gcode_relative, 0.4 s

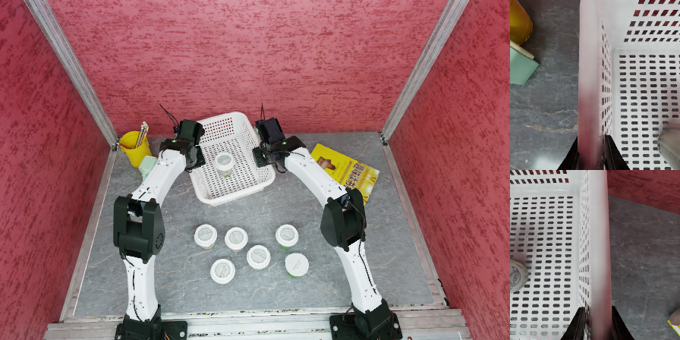R 536 -33 142, 55 19 -81, 33 -94 0, 20. L 518 224 139, 49 15 -86, 32 -95 2, 20. Camera -120 31 1001, 57 -3 -82, -4 -100 1

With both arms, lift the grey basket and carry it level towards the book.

T1 G91 G1 X1.7 Y0.6 Z15.1 A0.3 B0.0 C-0.2 S13.2
T2 G91 G1 X0.8 Y-0.3 Z15.3 A-0.2 B0.1 C0.2 S12.1
